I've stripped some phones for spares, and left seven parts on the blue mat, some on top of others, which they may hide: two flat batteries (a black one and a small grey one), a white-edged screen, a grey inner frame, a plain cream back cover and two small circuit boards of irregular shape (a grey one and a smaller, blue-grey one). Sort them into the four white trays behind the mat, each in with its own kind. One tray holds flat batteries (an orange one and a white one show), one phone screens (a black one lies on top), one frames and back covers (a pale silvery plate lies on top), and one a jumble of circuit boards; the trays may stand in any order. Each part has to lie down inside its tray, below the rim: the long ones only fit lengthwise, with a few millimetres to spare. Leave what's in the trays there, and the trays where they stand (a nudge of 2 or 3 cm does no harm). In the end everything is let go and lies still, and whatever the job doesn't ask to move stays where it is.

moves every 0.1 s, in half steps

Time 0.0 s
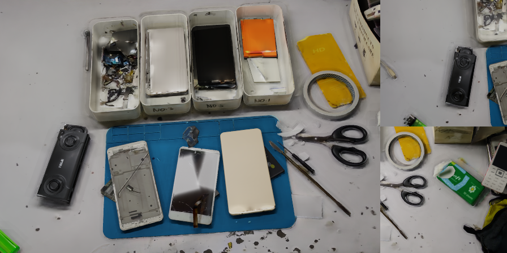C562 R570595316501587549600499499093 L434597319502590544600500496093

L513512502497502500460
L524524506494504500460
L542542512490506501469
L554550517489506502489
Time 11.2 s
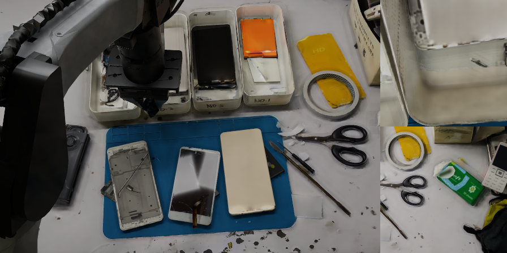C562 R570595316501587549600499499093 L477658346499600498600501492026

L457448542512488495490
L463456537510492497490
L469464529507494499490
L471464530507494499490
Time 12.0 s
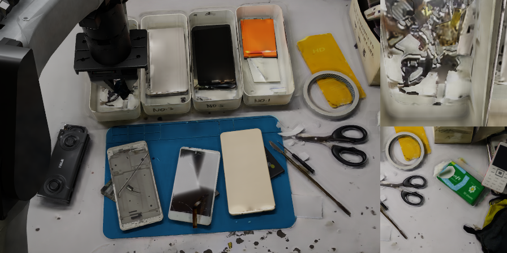C562 R570595316501587549600499499093 L466657352500600499600500503026

L483462523509498498490
L481462524509498498490
L483460523510498499490
L487460519510498499490
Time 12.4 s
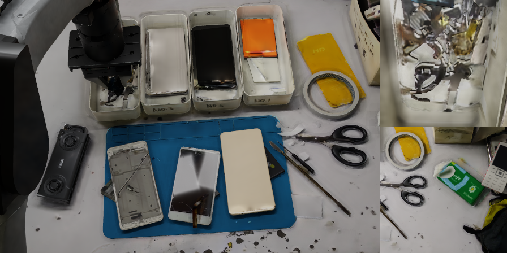C562 R570595316501587549600499499093 L464657354500600499600500505026

L493460516510500499490
L496460514509502498490
L496460514509502498490
L497460515509502498490
L496462517510500499490
L496466514509500498490
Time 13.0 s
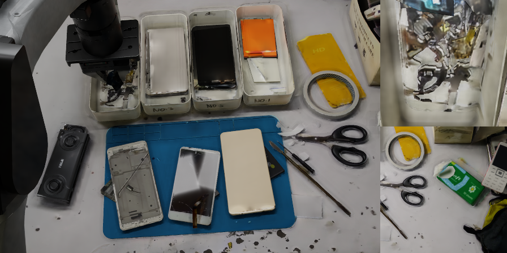C562 R570595316501587549600499499093 L464655355500600501600500505026

L497478505
L498482501
L501484502
L503484503
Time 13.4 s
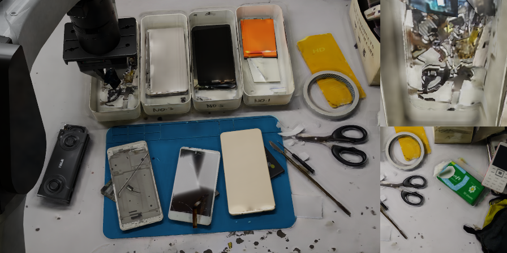C562 R570595316501587549600499499093 L463654355500600501600500505026

L503486503
L503486503
L501490502
L501494502
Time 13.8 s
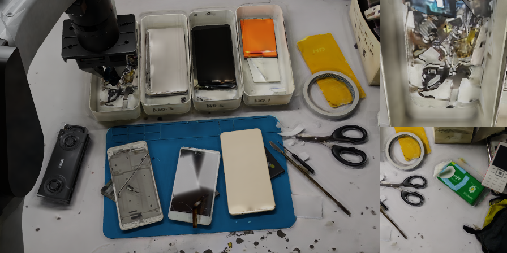C562 R570595316501587549600499499093 L463653356500600503600500505026

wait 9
L499514508
L497526518500502500490
L495546522
L494564524498504501490
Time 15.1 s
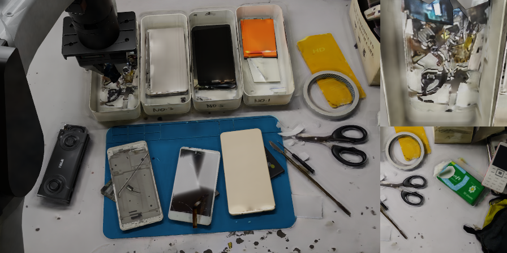C562 R570595316501587549600499499093 L463653357501600505600499504026

L492568518
L492572509
L493568501494500502490
L493568495493500501490
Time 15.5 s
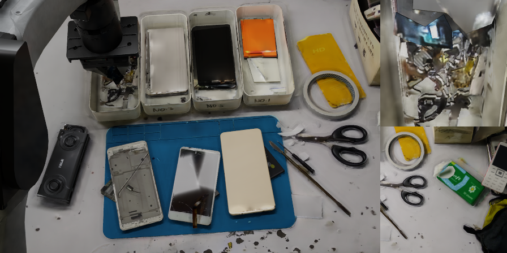C562 R570595316501587549600499499093 L463658360501600506600499503026

L492564494493500501490
L493562492493500501490
L492558494491500502490
L492558494491500502490
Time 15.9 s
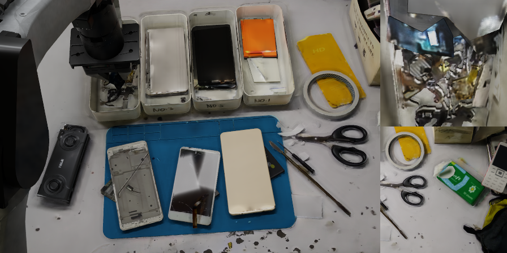C562 R570595316501587549600499499093 L463662360501600506600499503026

L493554492491500502490
L492552491491498502490
L492550488491498502490
L492546488491498502490
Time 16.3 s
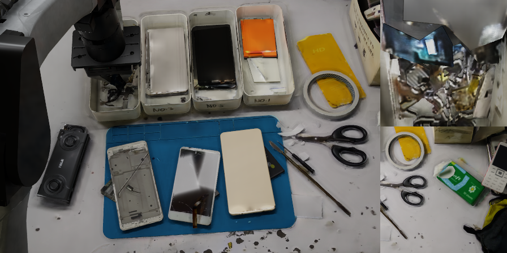C562 R570595316501587549600499499093 L463664360501600507600499503026

L494544487490498501490
L492542488491498502514
L492540488491498502509
L491540487491498502506
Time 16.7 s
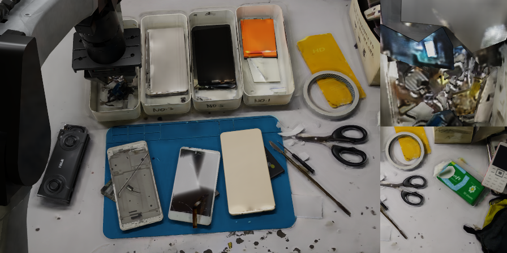C562 R570595316501587549600499499093 L463666360501600506600499503035

L494534487490500501500
L495522491493500501500
L497506497
hold
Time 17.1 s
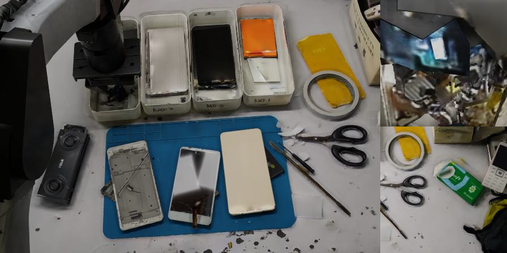C562 R570595316501587549600499499093 L462670359500600502600500503035

L501496502
L501496502
L500496503
L500496503
L500496503
L501496504
L501496504
L501496504
L500496503
L500496503
L500496503
L500496503
L500496503
hold
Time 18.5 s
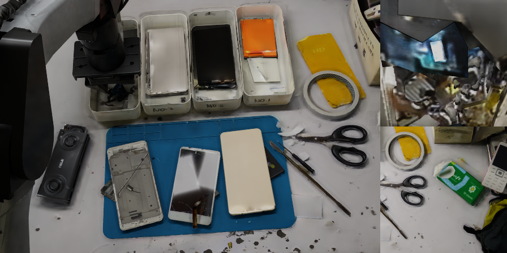C562 R570595316501587549600499499093 L462669359500600503600500503035

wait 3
L502486499500498500500
L502474499
L500440497503494500500
L500412494503492500500
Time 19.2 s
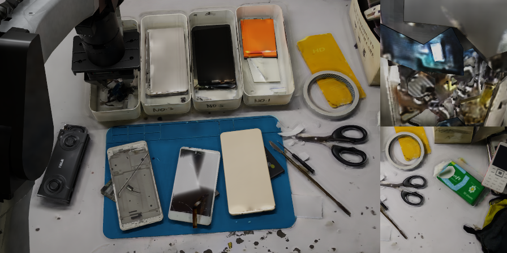C562 R570595316501587549600499499093 L463666360500600503600500504035

L506412464503490500500
L512416437506488500500
L513436426506488500500
L516468415504488502540
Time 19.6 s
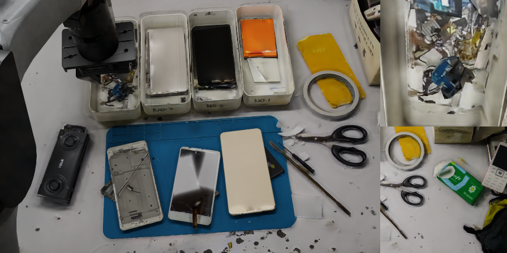C562 R570595316501587549600499499093 L463654353501600507600498508044

L521496414503488503540
L521510408503488503530
L522508415507488502510
L521502424513486502505
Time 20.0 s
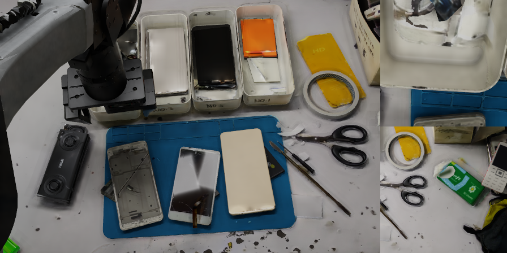C562 R570595316501587549600499499093 L466656337500600503599500512083

L518500432513486502500
L513498454513488502500
L510502462510488502500
L507504465510490502500
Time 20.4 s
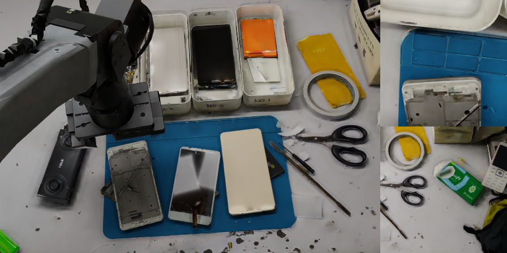C562 R570595316501587549600499499093 L469656329500600507599499516083

L506504461507492502500
L506502464507492502500
L504500470507492502500
L502502475505494503500
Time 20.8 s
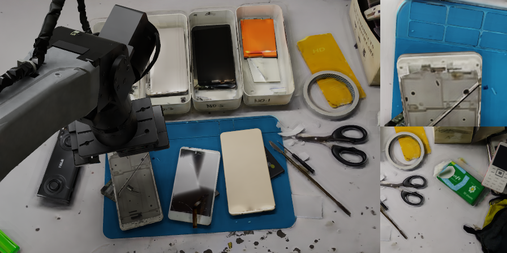C562 R570595316501587549600499499093 L470657323500600508598499518083

L500502476504494505500
L500502476504494505500
L500502476504494505500
L498502476505496503500
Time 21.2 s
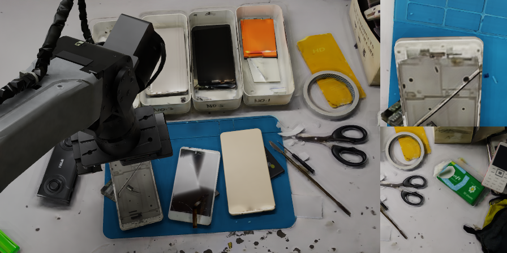C562 R570595316501587549600499499093 L471657321499600508598499519083

L497502484505496503500
L495502488504496505500
L496502493504498505500
L496502493
